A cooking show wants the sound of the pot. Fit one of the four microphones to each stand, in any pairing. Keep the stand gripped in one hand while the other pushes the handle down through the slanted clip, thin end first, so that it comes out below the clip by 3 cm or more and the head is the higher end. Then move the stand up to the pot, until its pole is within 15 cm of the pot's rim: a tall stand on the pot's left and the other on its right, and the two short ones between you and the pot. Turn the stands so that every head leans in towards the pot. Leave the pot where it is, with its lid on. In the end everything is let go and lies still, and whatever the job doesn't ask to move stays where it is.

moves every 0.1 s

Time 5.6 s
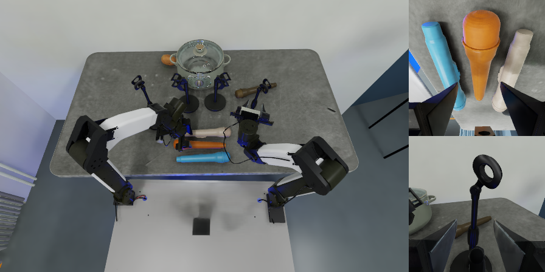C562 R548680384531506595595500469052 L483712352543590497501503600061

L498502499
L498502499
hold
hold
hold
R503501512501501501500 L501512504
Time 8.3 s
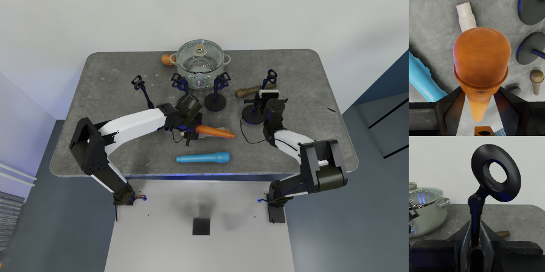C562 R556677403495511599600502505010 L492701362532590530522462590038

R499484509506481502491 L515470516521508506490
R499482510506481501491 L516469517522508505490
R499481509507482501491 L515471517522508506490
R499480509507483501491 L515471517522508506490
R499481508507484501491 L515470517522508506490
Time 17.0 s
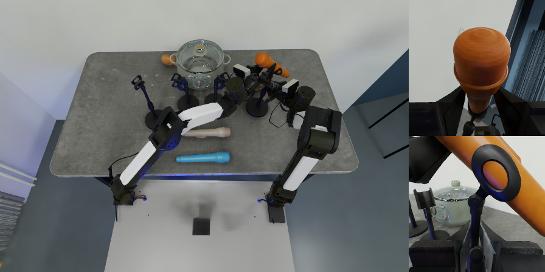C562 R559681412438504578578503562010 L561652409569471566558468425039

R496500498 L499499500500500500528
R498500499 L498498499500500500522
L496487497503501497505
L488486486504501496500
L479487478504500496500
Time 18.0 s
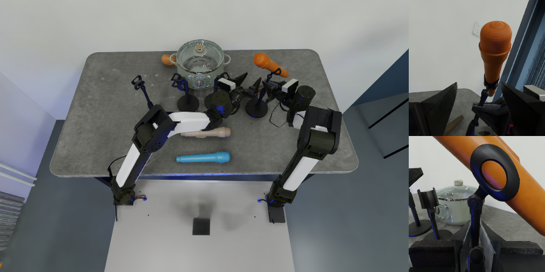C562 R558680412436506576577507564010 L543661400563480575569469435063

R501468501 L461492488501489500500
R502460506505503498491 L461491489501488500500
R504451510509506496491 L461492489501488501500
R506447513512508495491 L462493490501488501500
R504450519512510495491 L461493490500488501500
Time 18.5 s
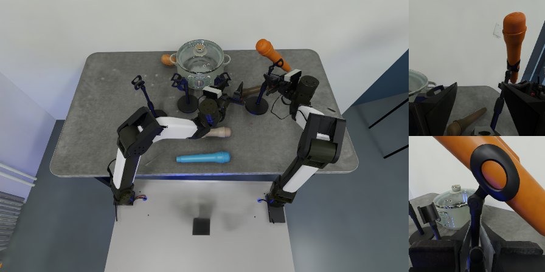C562 R558671415439510579579513559010 L525664397547486587583473451063

R502453524511511496491 L461494490500488501500
R500455525511511496491 L463493491500489500500
R496459526511512496491 L463494490500488501500
R492464528511513496491 L462494490500488501500
R490467527511513496491 L463494490500488501500
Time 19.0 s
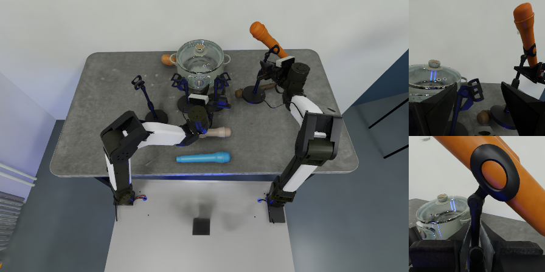C562 R554665426452513587587512547010 L506666393530493595592477469063

R491466529512512496491 L463495491500488501500
R493464531513511497491 L462496490500488501500
R494464530513510497491 L464496491500488501500
R497465531513509498491 L464496491500488501500
R501465534513507498491 L463496490500488501500
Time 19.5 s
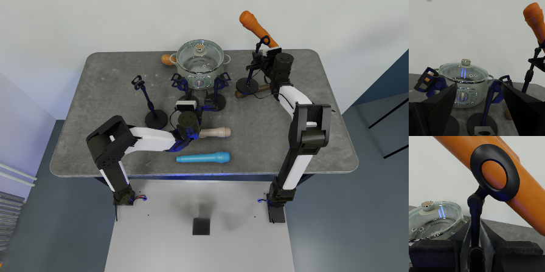C562 R548664440462514591592510537010 L489669389510497599598483489063

R503465533513507498491 L463497490500488501500
R503469530513508498491 L463497491500488502500
R500473529513509498491 L462498491499488502500
R500476527512510498491 L463498491499488501500
R501477521513511498491 L462499491499488501500
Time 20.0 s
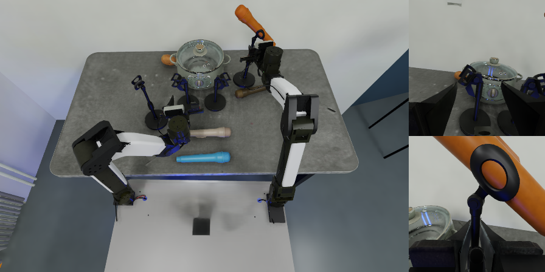C562 R546669453471515595596508528010 L471671385490501600599490510063

R501477517513511498491 L461499491499488502500
R501476515514511498491 L462499491500489502500
R502481512514510498491 L463500491500489502500
R503489509514508499491 L464499491500489501500
R504492507513507499491 L467498492500490500500
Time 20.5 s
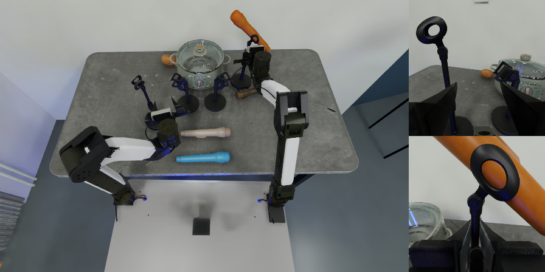C562 R544678458481515597598506518010 L453674381471503596596497529063

R505486506513506499491 L476498494500493500500
R506479504514505499491 L481497498501494499500
R506484503512504499491 L483497501501495499500
R506487502510503499491 L484496501501496499500
R506490502508503499491 L487496501501496499500
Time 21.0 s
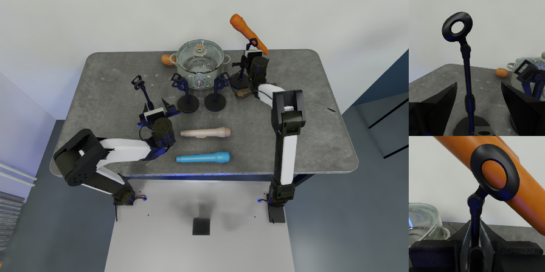C562 R544680458484509598599506516010 L444675381462504592592501538063

R506492502507503498491 L490495501502497499500
R506494502506503498491 L491495500502498499500
R506496501505503498491 L492495500502498498500
R506499501504503498491 L492495500502498498500
R506501502503503498491 L492495501502498498500
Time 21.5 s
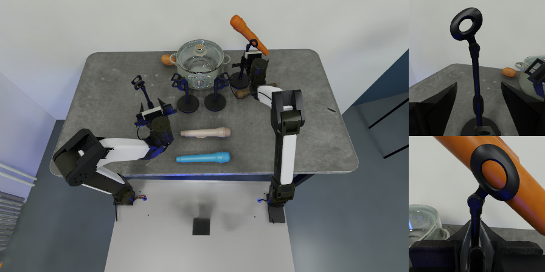C562 R544680458484505599599505516010 L440676382457505590590504543063

R506501501503503498528 L495494500502499498500
R506500501502503498528 L498494499503500497500
R507498501502503498521 L499494499503500497500
R507488501505503498500 L500493499503500497500
R507486502506503498500 L500493499503500497500
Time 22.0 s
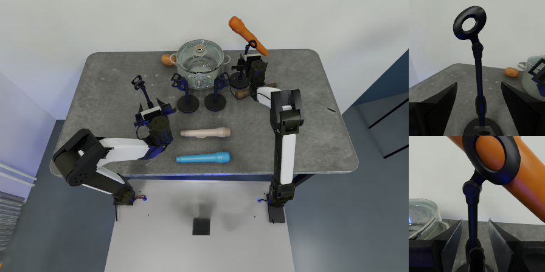C562 R544684458484508598599506516037 L439676382456505590590504544063

R507486502506503498500 L500493499503501497500
R505488501505503498500 L500494500502501498500
R503491501503502499500 L501497500
R502494501
R501496500
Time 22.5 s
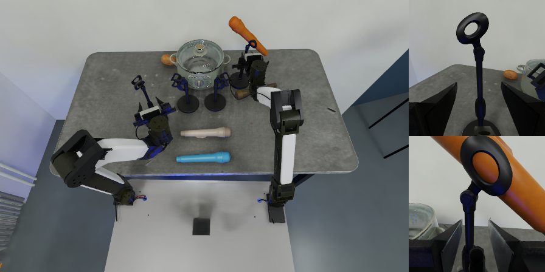C562 R545682459486504599599503514037 L439675382456504590590501544063

R500497500
R500498500
hold
hold
R502499486500499500523
R504499473499499499523
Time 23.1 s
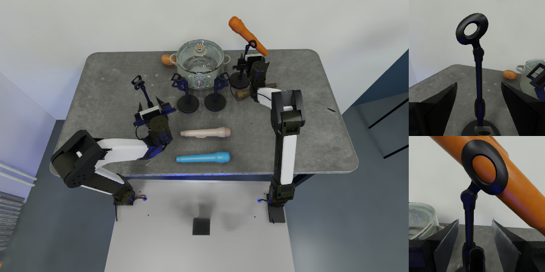C562 R545681455487504599599503513053 L439675382457504590590501543063

R502501466497494496512
R500506464495489493500
R497512468493485490500
R494516472491483489500
R490519473490482488500
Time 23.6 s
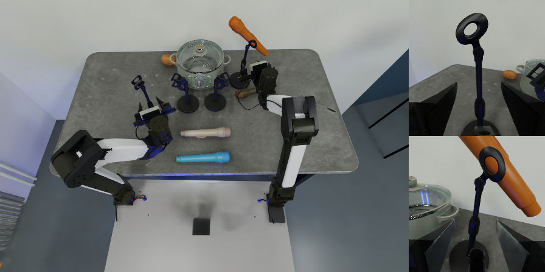C562 R546683440470515594595493531059 L439675382457504590590501543063

R488520472489482488500
R486520470489483488500
R483519468489483488500
R480518466490483489500
R478518465490484489500
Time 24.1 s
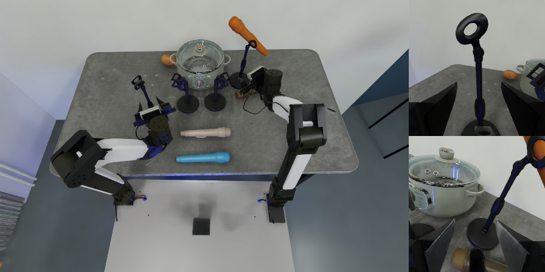C562 R539689427453535581582483555059 L439675382457504590590501543063

R482514474492489493500
R481513474492489493500
R480513469492488492500
R480512471492489493500
R480513470492488493500
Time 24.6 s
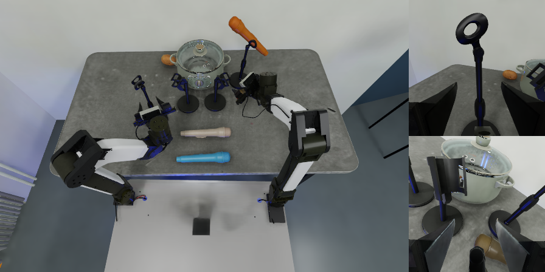C562 R531693415446549568569480569059 L439675382457504590590501543063

R480514468491487492500
R483511473492489493500
R483512471492488492500
R482512468491486491500
R487509476493490494500
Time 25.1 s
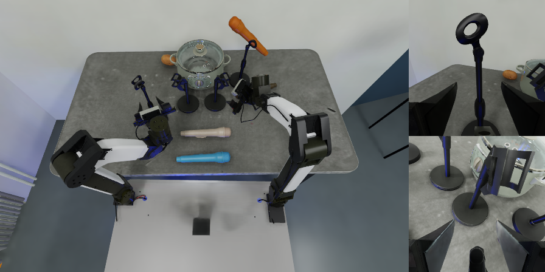C562 R523698402442564551553481583059 L439675382457504590590501543063

R488510475493489493500
R484511471492487491500
R480513464490484490500
R481514462489484489500
R489510474492490493500
